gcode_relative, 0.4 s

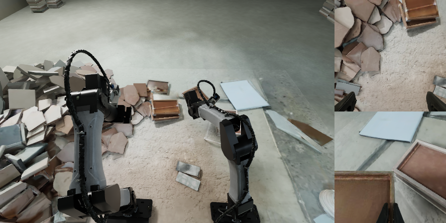R 496 -162 130, 58 -58 -57, -78 -59 -20, 8. L 276 268 318, 46 -3 -89, -1 -100 3, 93. Camera -101 43 824, 64 4 -77, 4 -100 -2

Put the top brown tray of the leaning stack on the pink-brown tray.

T1 G91 G1 X-30.8 Y-39.9 Z2.5 A2.0 B-0.5 C-11.8 S0.0
